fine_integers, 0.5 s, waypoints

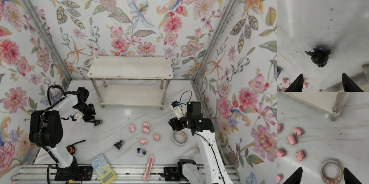R 244 -271 175, 51 23 -83, 42 -91 0, 69. L 318 241 71, 0 -30 -95, 96 28 -9, 67. Camera -125 -57 876, 64 0 -77, 0 -100 0
24383,-27140,17494,-28247,-6181,-8659,6942,31840,24123,7058,17456,23672,-3697,6699

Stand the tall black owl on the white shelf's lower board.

24386,-27139,17503,-28244,-6200,-8661,7036,31711,23397,4253,17289,24868,-7110,6706
